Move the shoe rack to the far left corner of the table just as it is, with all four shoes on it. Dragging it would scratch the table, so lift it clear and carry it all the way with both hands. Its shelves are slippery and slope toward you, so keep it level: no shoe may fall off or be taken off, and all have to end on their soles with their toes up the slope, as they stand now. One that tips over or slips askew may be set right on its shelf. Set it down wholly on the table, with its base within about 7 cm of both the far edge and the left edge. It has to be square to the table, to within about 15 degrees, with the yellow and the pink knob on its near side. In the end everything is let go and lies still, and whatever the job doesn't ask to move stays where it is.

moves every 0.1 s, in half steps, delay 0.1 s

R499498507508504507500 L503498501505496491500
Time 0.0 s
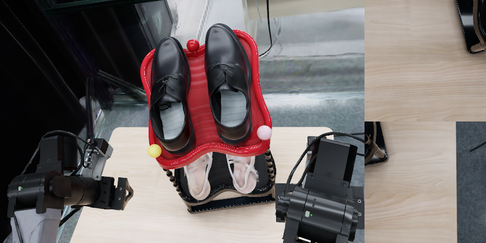C549 R521658316511588546598499480092 L411662338511591541598498478092

R498496514517506517500 L506496504512490483500
R494494525528510527490 L511492506521484470491
R491486533538512535490 L519478509530482460491
R485474540550512541487 L526466512538480449488
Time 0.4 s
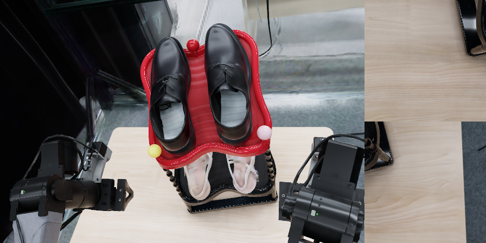C549 R522661318504587550596510475083 L411665338514588545599492485084

R482462546558510544492 L531460519542482443492
R481456553562508548488 L535462523544484438488
R479452558563504550491 L537456527546488437492
R480450560561498551487 L538450529547492434488
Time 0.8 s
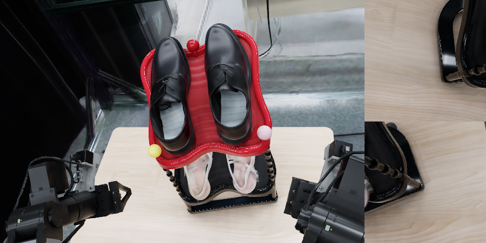C549 R521661323491574567588537471068 L413665338528575560595469495069

R480446560561494551491 L540444530548498433491
R479442558561490551493 L539440528548504433492
R478438557561486551500 L543436526549508435500
R477434550559482545500 L540432523547514440500
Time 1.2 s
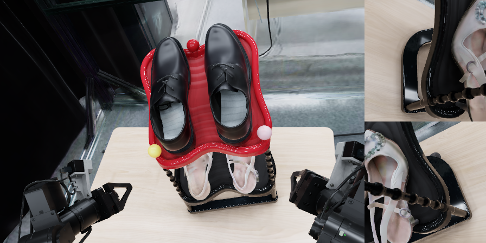C549 R520660331475553581573565481057 L416665341542554573582443495058

R479432545554478541500 L539428517546518448500
R482436537547478531500 L533428513542518458500
R485444529540478525500 L530432508539520464500
R490458520527482516500 L525438502531516477500
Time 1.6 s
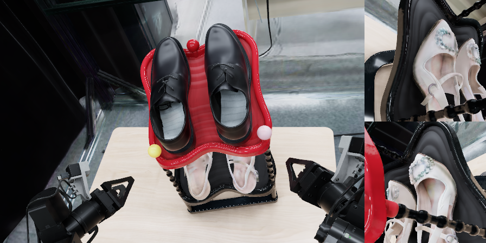C549 R518656337463532587561579497057 L419663344553535577568428485058

R493468510519488509500 L516446497525514486500
R495474504514492502500 L513452494520510495500
R496480500512494501500 L512462492517510499500
R496486497509494500500 L509468491515508500500
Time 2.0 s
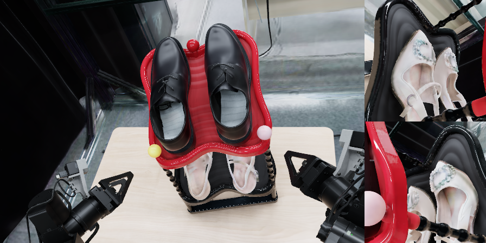C549 R517653339458524588557582505057 L421659345558525578562424479058

R496488497507494501500 L509470491513508500500
R496490497506496499500 L507476492511506499500
R499494498 L504484494506504499500
L501492497
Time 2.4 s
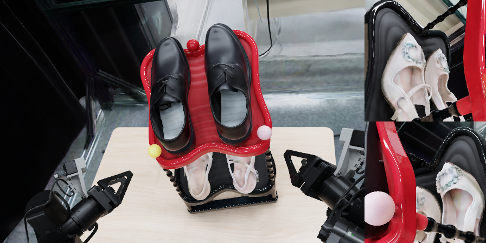C549 R517652339456521587557582509057 L422656344560521577561425473058

hold
hold
hold
hold
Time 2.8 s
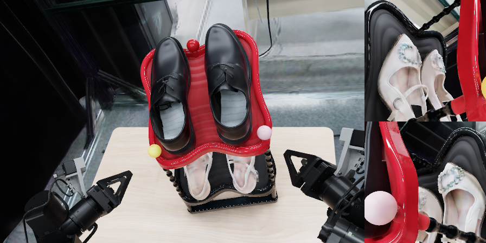C549 R517651339456521587557582509057 L422655344561520577560425472058

R502496519506498508500 L506488517503496496500
R505490540514498516500 L514476535507494490500
R505484568521492526500 L523462560511490482500
R506476588526486532500 L528456580512486474500
R495466597529478535500 L529456590513484467500
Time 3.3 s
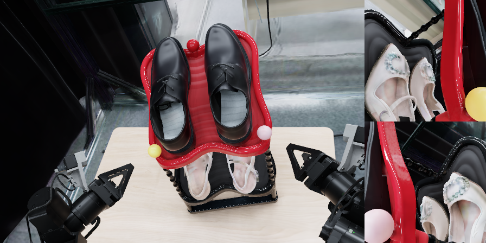C549 R519652344454512588549586514057 L425651348562514577556423469058

R484454594533476533500 L526458594515482462500
R473444579533474529500 L524462586515484462500
R464440565532474525500 L520464577515486462500
R465436547528478518500 L514468559514486469500
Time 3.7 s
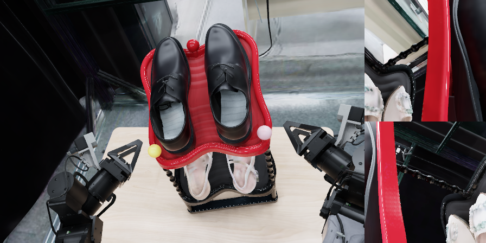C549 R517653359443495582529592526057 L432647360562501579544417466058

R467432538526482512500 L511476548512488474500
R477438522522488505500 L504484531509490482500
R484454514516494501500 L499494521506490489500
R494470511510498502500 L496502515501492493500
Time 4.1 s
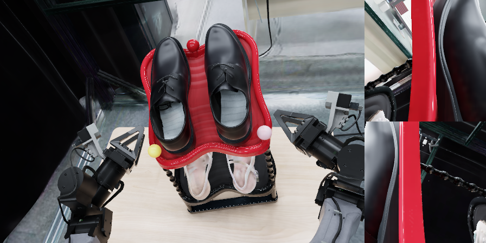C549 R513648364436484575520591536057 L434643366560489579535415462058

R497478512505500502500 L498510514498492496500
R498484514 L500514513496494497500
R499486516 L500516513496494497500
R500488515 L499516512496494497500
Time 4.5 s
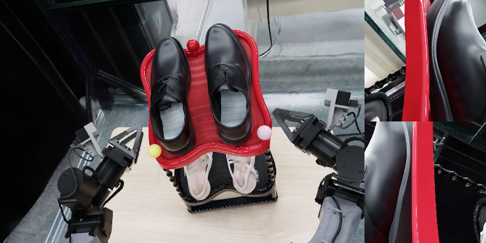C549 R512646364435482574520590539057 L434642367558487580534415461058

R501494513 L498514510496496497500
R506496508 L498506505
R507498506
R506498504
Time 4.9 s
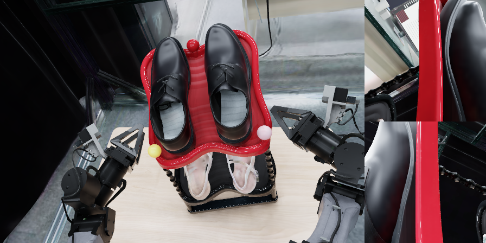C549 R512645365435482573519590540057 L433643368556488582534414463058

R504498505
R504500503
hold
hold
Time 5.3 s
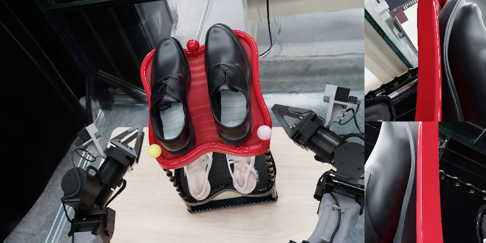C549 R513645365436481574519590540057 L433643368556487582534414463058

hold
R494502507 L508500507
R487502515 L513496514
R479500525 L521492526
R474502534 L522480534501498502500
R476502538 L522466538505498502500
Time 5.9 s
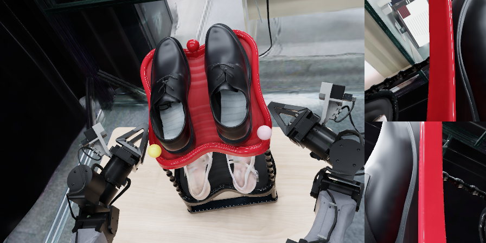C549 R509644368435480573519589541057 L437647371558490581533412466058

R477502537 L520458539508496503500
R483504534 L514466535506496504500
R485504529 L512474530506496504500
R494508520496504500460 L505476520505496502460
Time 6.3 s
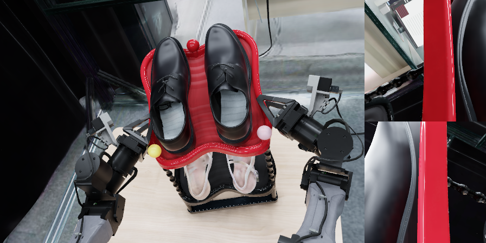C549 R505642373435480573518589541057 L440644375558489581533412465058

R499510512496504500460 L501476511506496504460
R503510507497502499462 L497474508506496504462
R502506504497502499479 L492490511500494504478
R502506504496500500479 L492490511500494504478
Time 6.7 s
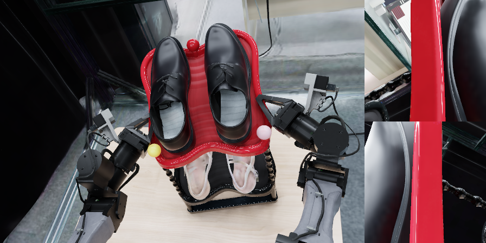C549 R505643374436480574519589541021 L442643376559487580533413462023

R501506502496500500479 L492490511500494504478
R501490502498500501490 L492474511502494504490
R501474502501500502490 L491458509505494502490
R500450500 L491436504507494501490
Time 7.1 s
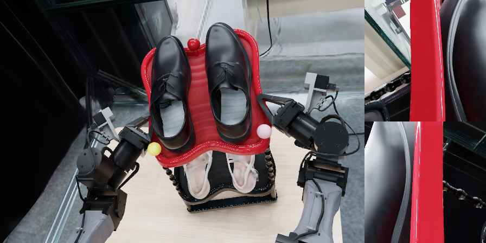C549 R505643375436480575520589540021 L442642377559489580533413463023

R498426496504498500490 L491412500509496500490
R497406493506498499490 L490394498511496499490
R496388486512500497490 L490380493515496500490
R495394480517500494490 L490390489521496497490
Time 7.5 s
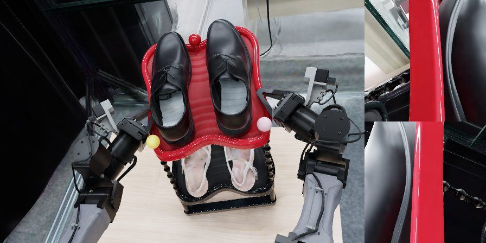C549 R506641378436484575517593534021 L443639379559495580535412469022

R494398474523502493490 L489398485525496497490
R493402470529502491490 L490404483531496495490
R493402470532502492490 L490406483533496496490
R495402469532502492490 L490406483533496496490
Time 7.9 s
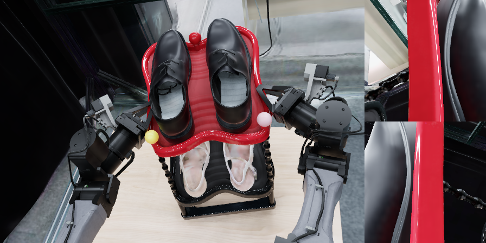C549 R506640379436487575515594530021 L443637379559499581536411473022

R495402469532502492490 L489406481533496496490
R495404469532502492490 L490408483533496496490
R493406470531502490490 L490410483533496496490
R491412471531502490490 L490412483533496496490
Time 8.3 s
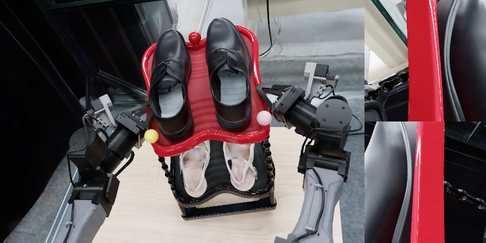C549 R506638379436486575515594530021 L443636380559499581535410473021

R491420471531502490490 L490418483534496497490
R491432471529504491490 L490428483532496498490
R492440473526504490490 L491436485530496499490
R493446475524504491490 L491440486528496498490
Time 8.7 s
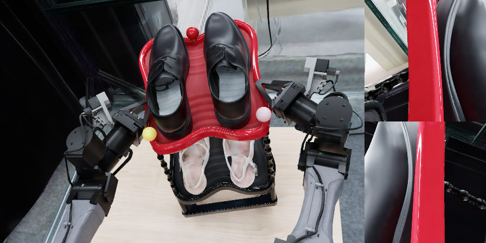C549 R506635378435485575515594532020 L443633379559497581534411471021

R494454478523504492490 L493448490526496499490
R495468485518502492490 L494458496522496501490
R496484491513502494490 L495472503518496500490
R498498496508500494490 L494484505512496501490
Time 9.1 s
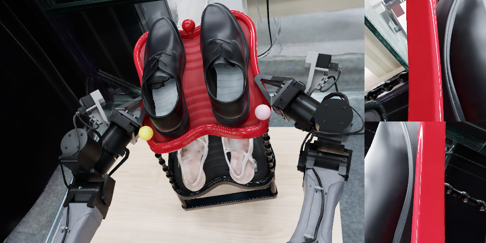C549 R505628376437480575517590539020 L443627377560490580533413464021

R497504499505500496490 L494490507510494502490
R497508499 L494492507507494501490
R497508499 L494492507507494501490
R497508499 L494492507507496501490
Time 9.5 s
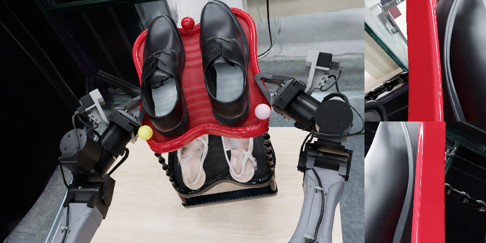C549 R505627375437479575517590540020 L443627377560489580533413463021

R480508505 L477492513507496501490
R462508509 L459492517507496501490
R432508514500502496490 L429492527507498501490
R410510520 L408494534504500500490
R390512525496506495490 L389496545502504499490
R380516527494506496490 L380496549498506496490
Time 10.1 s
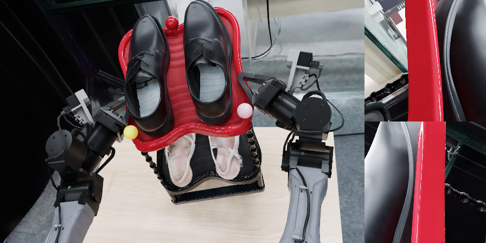C549 R492626378437477574518589543020 L429626380559488580535415461022

R372520529492508497490 L373498550497508495490
R370522530492506497490 L371500549497508493490
R370520530492506497490 L370496547497508493490
R372516529494506496490 L372490547498506492490
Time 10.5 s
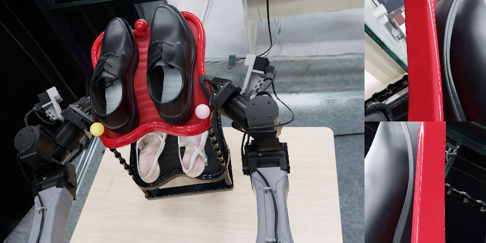C549 R471628383440479577520589540020 L408628387562490578534415461022

R369510532494504496490 L371484545498504492490
R367508537496502495490 L366480545500502491490
R370512543496500495490 L370484543500500491490
R374526548494496496490 L371494545498498492490
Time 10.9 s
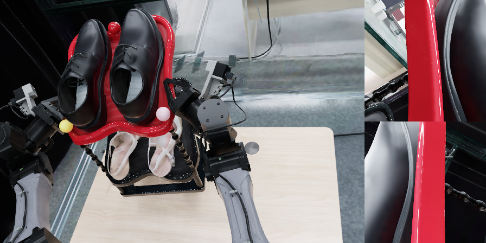C549 R451624385445479581524589540020 L388625393567489574532415458022

R390554547489496496490 L385522542493496490490
R403576547485496496490 L399544543490498487490
R422586545484496494490 L417552539487496486490
R434584544483494492490 L429548537487496486490
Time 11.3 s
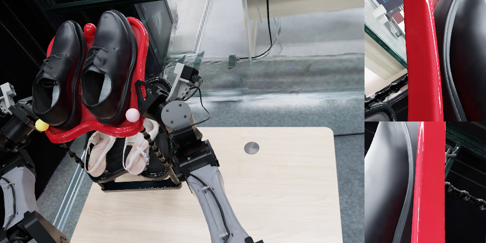C549 R436627388446480582525589538020 L374629398568489572531415458022

R454594539484494494490 L450556530489494485490
R469604532486492493490 L464562521491492486490
R477610526489492494490 L473566517491492486490
R479624525489492494490 L476576515491492486490
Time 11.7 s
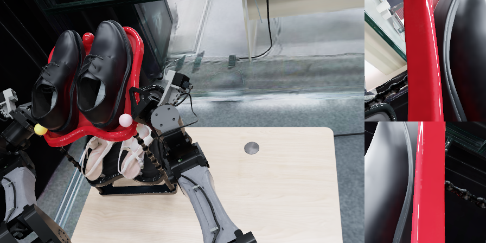C549 R432632389446483582526590535020 L370634400569490572530414459022

R481630525488492497490 L477580517491492486490
R479628525488492497490 L477580517490492487490
R480620527488492497490 L476570515490492487490
R481612525488492497490 L478562515490492487490
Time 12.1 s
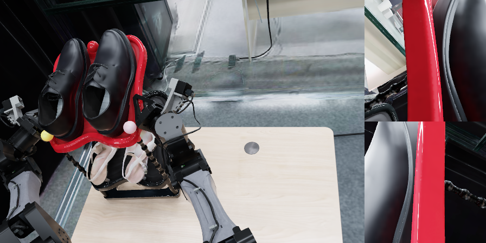C549 R432639389446483582527589536020 L370642400569489572530414458022

R481606526488492497490 L478556515489492485490
R481604526485492496490 L479554516487492486490
R481602526485492496490 L480554518486492484490
R482600528483492497490 L480554518484492485490
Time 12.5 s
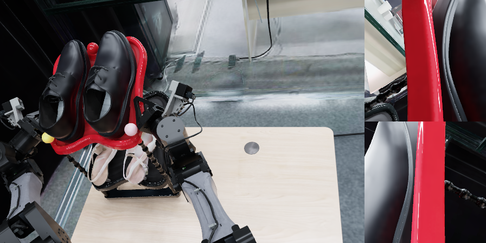C549 R432640389445482582526589537020 L370642399569489572531415457022

R482602528483492497490 L481554520484492485490
R482600528483492497490 L481554520484492485490
R483598525483492497490 L481552520483494483490
R484594523480494496490 L482550519482496484490
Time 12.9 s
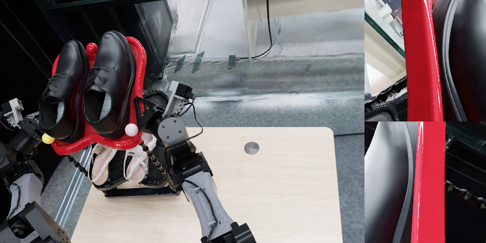C549 R431640390444480581525588540020 L369642399568487572532417455022

R487588519478496495490 L484548518479498483490
R486584518477496493490 L485548520478498481490
R488582517476496491490 L485548520478498481490
R489580514476498491490 L487548519478498481490
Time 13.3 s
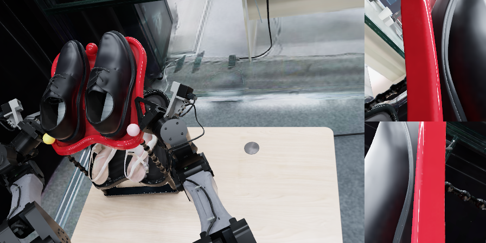C549 R431642391444477580523588542020 L369642399567487573534418454021

R491576513476498491490 L486546518478498481490
R491576513476498491490 L486546518476498482490
R491574513476498491490 L484546518476498482490
R491572513476498491490 L484546518476498482490
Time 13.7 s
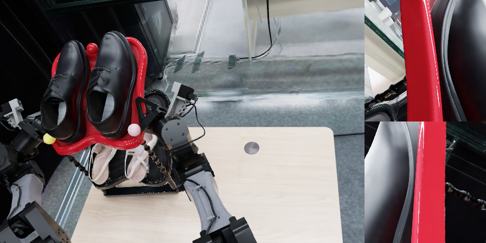C549 R432642391444477580523588542020 L369642399567487573534418454021

R491570513475500489490 L484546518475498481490
R490568511477500489490 L484546518475498481490
R492566511478500490490 L484546518475498481490
R492564511478500490490 L484546518475498481490
R493532508483500492520 L488514512481498482520
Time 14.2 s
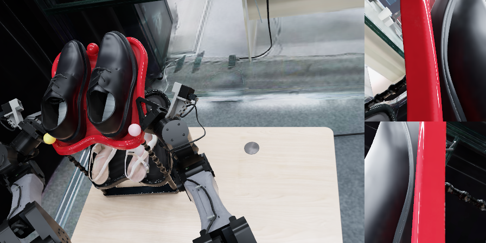C549 R432642391444476580522588542020 L369642399567487573534418454021

R494500505489500494520 L492482506484496485520
R493498503491500495535 L493484503484498485534
R496482500496500497518 L516504492475516489518
R496474497501500497509 L536512488470526492509
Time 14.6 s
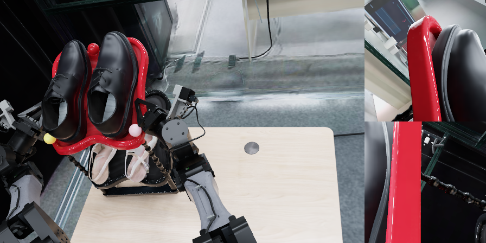C549 R432647392444482581524590536051 L363639402556478580538420453053

R496466495 L544516486466530494500
R496466495 L548520484466532494500
R496466495 L548520484464534495500
R507470481 L537520472466534494500
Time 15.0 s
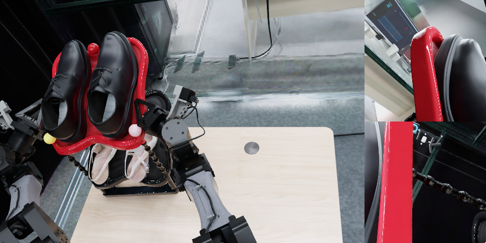C549 R431647392444484581524590535056 L361639403553478582538420453057

R519474469 L524520458469534495500
R538478449506504499500 L504524443473528499500
R556482432506508499500 L482526429477520502500
R574482428508520498500 L464528427479508503500
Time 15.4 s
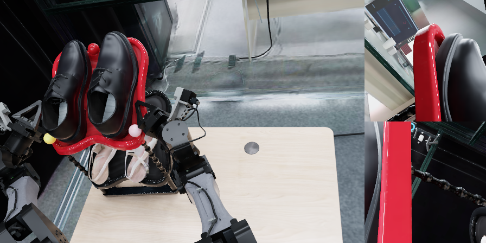C549 R433649387444487582526591532056 L357638399553479582534416457057

R588474433512532501500 L461534430479498503500
R594464450514534502500 L472536445479500503500
R593456463517532503500 L481536460481506502500
R576442478520524504500 L499538478479512499500
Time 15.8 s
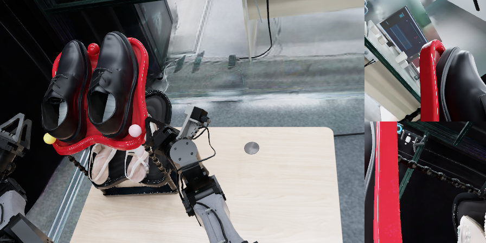C549 R440655379450493586531592525057 L347637390545480587541418460057

R560426481523518507500 L511544490478516495500
R546414481528514507500 L520546495478518495500
R539416480528512507500 L522546494475520494500
R537418480525510506500 L522546494475520494500
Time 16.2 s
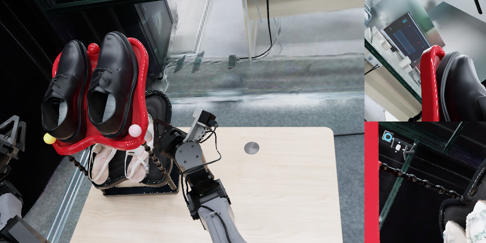C549 R443656379453494588532592523057 L346637389544479588542418460057

R537416480525510506500 L522546494475520494500
R534418482525508506500 L523542493478520495500
R525434486522506505500 L523536492481518498500
R512460492515504504500 L523526492487518500500
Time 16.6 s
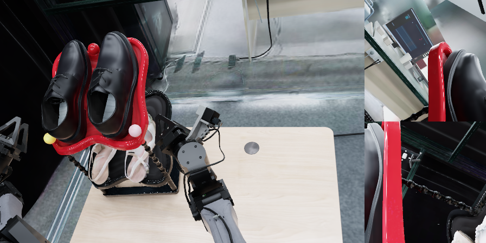C549 R447649378456488589532591528057 L346640390544482588538415464057

R501486497508502503500 L520516491490514502500
L518508492495512503500
L513504494496508502500
R496500500 L507500497
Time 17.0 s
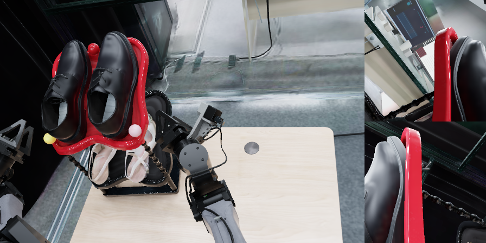C549 R448645377458483589531589532057 L348643389550487586535413466057

R494504501 L504498498
R494506501 L502496499
R496506502 L500496500
R499506503 L500496500
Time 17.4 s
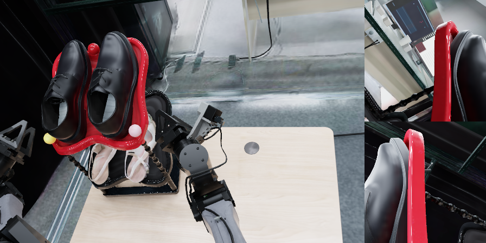C549 R448645377458482589531589533057 L349643389551487585535413466057

R499506503 L500496500
R496506502 L500496500
R499506503 L500496500
R499504503 L500496500
R499504503 L500496500
R499506503 L500496500
R499506503 L500496500
R499506503
R496504502
R498504501
R499504503
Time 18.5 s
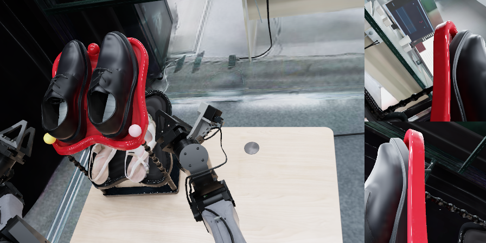C549 R448645377458482589531589533057 L349643388551487585535413466057

R499504503
R499504503
R498504501
R499504503
R499504503
R499504503
hold
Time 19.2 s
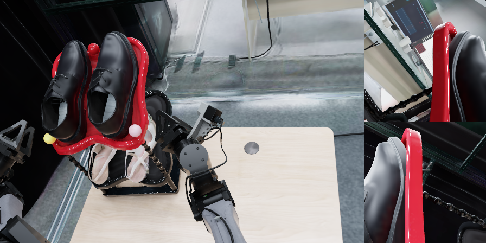C549 R448646377458483589531589532057 L349642388551487585535413466057

done
